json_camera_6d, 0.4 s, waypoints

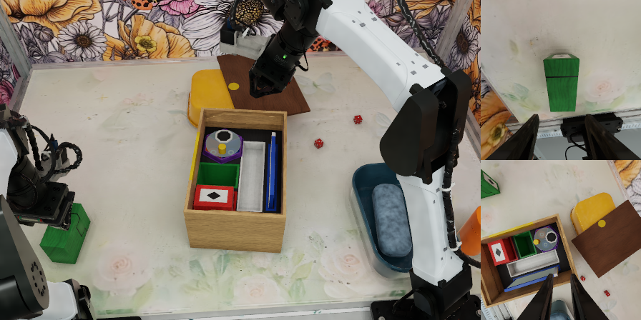R 34 -139 849, -39 44 81, 36 -74 57, 26. L -346 112 800, 0 60 80, 99 11 -8, 63. Camera 813, 0 -61 -79
{"right": {"position": [0.034, -0.139, 0.849], "rotation": [-0.846, -0.517, -0.128, 0.362, -0.735, 0.573], "gripper": 0.026}, "left": {"position": [-0.346, 0.112, 0.800], "rotation": [0.133, -0.794, 0.593, 0.991, 0.109, -0.078], "gripper": 0.063}}

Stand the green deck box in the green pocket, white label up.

{"right": {"position": [0.034, -0.138, 0.849], "rotation": [-0.848, -0.516, -0.122, 0.364, -0.733, 0.574], "gripper": 0.026}, "left": {"position": [-0.347, 0.121, 0.802], "rotation": [0.110, -0.781, 0.614, 0.994, 0.088, -0.066], "gripper": 0.064}}
